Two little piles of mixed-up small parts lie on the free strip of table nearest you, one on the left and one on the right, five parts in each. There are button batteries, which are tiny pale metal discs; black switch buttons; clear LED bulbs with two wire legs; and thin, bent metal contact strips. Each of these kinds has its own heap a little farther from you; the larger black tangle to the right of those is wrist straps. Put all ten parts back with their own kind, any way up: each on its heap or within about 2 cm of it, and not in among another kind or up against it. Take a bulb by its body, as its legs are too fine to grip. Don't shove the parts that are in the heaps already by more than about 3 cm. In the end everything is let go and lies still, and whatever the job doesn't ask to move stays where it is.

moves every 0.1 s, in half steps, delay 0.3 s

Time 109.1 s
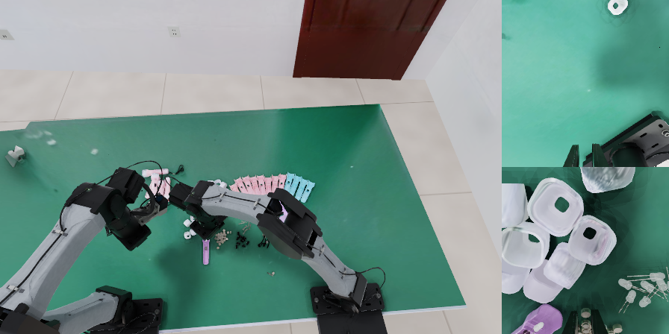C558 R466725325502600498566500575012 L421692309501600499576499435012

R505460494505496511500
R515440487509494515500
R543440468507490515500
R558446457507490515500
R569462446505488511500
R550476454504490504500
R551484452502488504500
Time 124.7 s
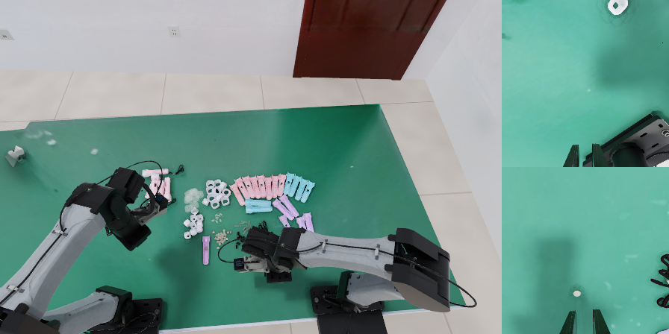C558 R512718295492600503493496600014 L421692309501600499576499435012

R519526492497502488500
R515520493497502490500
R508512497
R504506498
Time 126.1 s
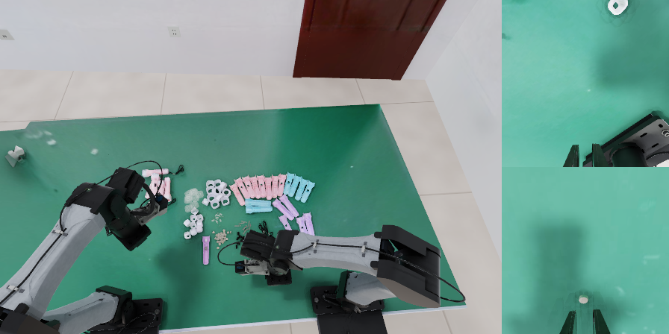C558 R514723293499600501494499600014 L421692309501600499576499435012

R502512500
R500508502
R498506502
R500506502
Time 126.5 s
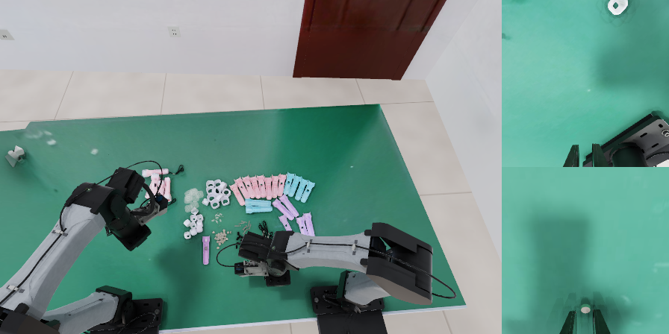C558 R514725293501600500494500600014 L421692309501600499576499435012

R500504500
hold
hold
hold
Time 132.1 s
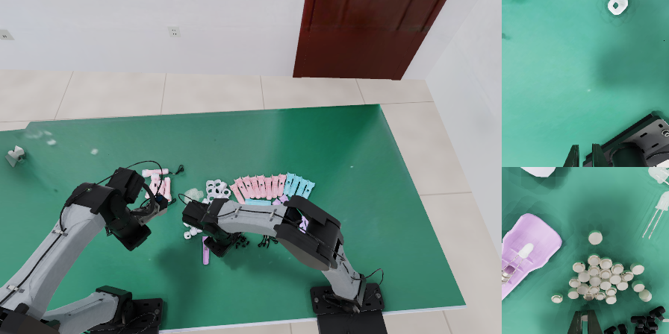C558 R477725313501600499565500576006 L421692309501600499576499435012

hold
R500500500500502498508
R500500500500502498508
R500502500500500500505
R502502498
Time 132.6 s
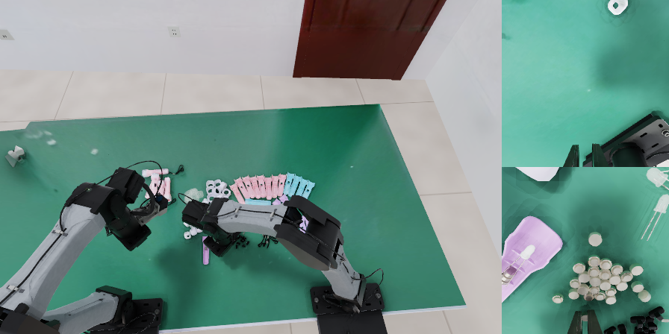C558 R477725314501600499565500576008 L421692309501600499576499435012

R504502496
R504502496
R502494498500500500500
R500486500502500504500
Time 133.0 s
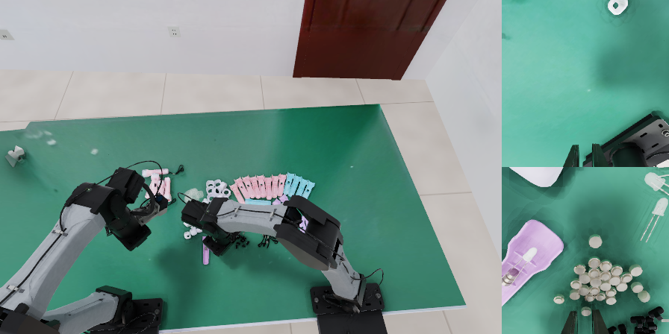C558 R476725314501600499566500576013 L421692309501600499576499435012

R494466503505500509500
R491446505507500515500
R513414507508500517500
R537386511508500519500
R563398512505500509500
R575424511500496500500
R580454503497494494500
R582462504495492489500
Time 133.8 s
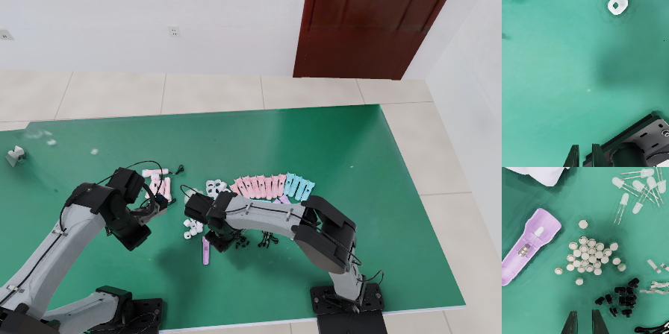C558 R480711316494600502568502574013 L421692309501600499576499435012

R582456504495492489500
R578454507495492491500
R577444511495492493500
R579434513495490493500
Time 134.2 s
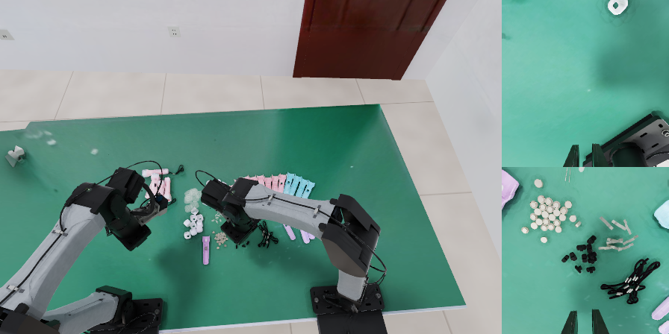C558 R494705317503600498568499573013 L421692309501600499576499435012

R557424513502490504500
R529416517510490517500
R509424511516490522500
R502436504516490520500
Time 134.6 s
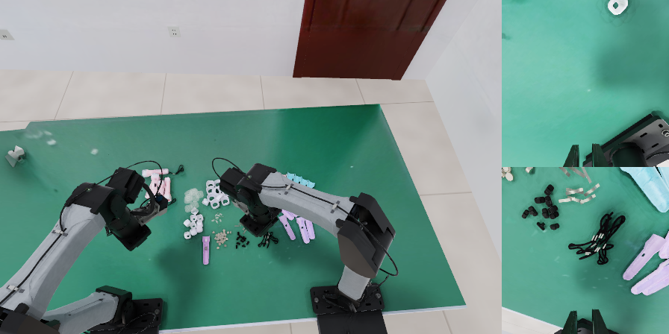C558 R508698318512599491569498572013 L421692309501600499576499435012

R500458500511492513500
R500472500507492509500
R498480502505494507500
R498480502505494507500
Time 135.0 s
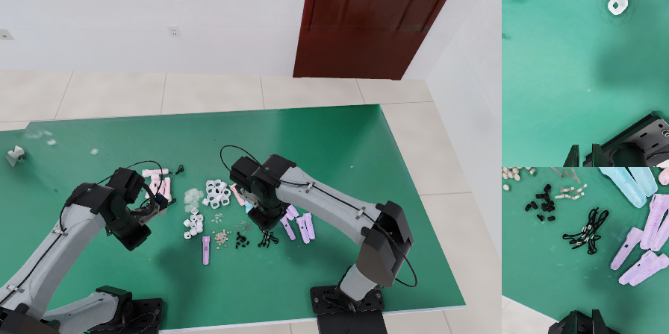C558 R510689320504600496568500574013 L421692309501600499576499435012

R498480502505494507500
R498480502505494507500
R500482502505496507500
R500486500504498504500
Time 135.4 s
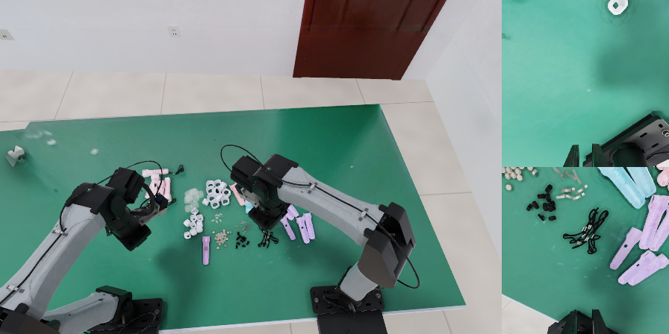C558 R510689320504600497567500574013 L421692309501600499576499435012

R500494500
hold
hold
hold
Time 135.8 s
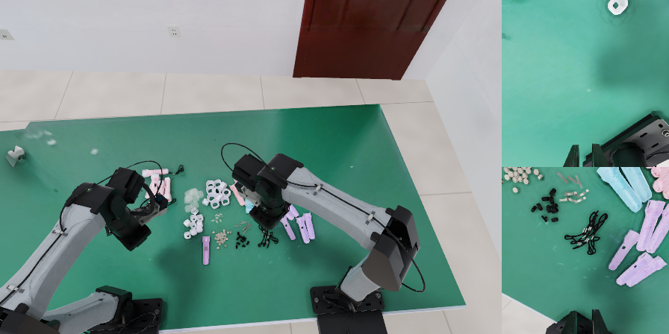C558 R509687320501600499566500575013 L421692309501600499576499435012

hold
hold
hold
hold
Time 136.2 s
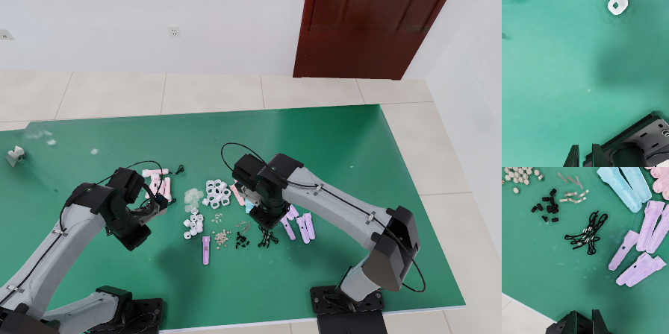C558 R509687320501600499566500575013 L421692309501600499576499435012

hold
hold
hold
hold
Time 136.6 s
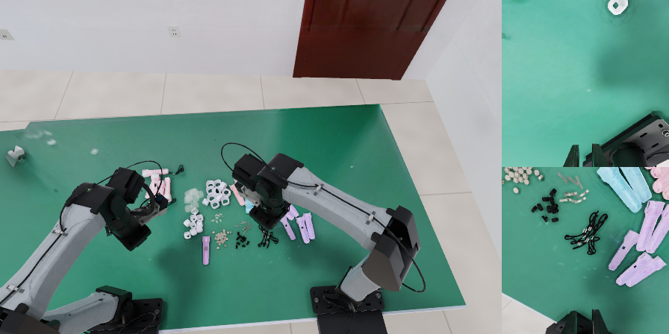C558 R509687320501600499566500575013 L421692309501600499576499435012

hold
hold
hold
hold
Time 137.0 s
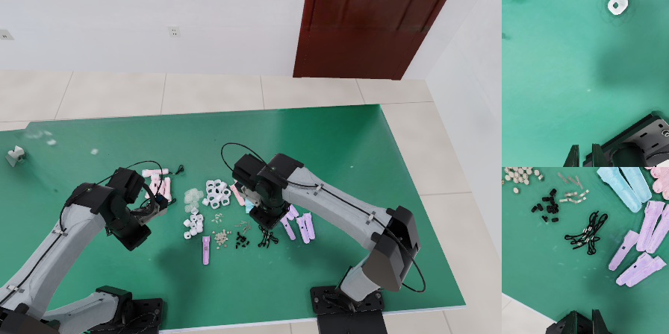C558 R509687320501600499566500575013 L421692309501600499576499435012

done
